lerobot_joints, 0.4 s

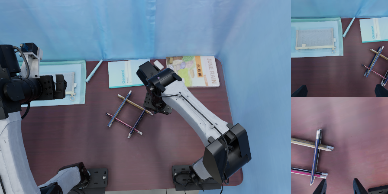R joints 32 94 77 -73 1 49, 247 -78 122, 0 -1 -100, -30 -95 1, 40. L joints 12 76 99 -84 7 10, 273 267 313, 50 -1 -87, -1 -100 1, 95. Camera 15 -13 867, 35 -2 -93, -4 -100 1
{"right_j1.pos": 32.0, "right_j2.pos": 94.1, "right_j3.pos": 77.0, "right_j4.pos": -73.0, "right_j5.pos": 0.5, "right_j6.pos": 49.0, "right_grip.pos": 43, "left_j1.pos": 12.2, "left_j2.pos": 75.6, "left_j3.pos": 98.5, "left_j4.pos": -83.8, "left_j5.pos": 7.2, "left_j6.pos": 10.3, "left_grip.pos": 100}

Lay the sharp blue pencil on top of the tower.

{"done": true}
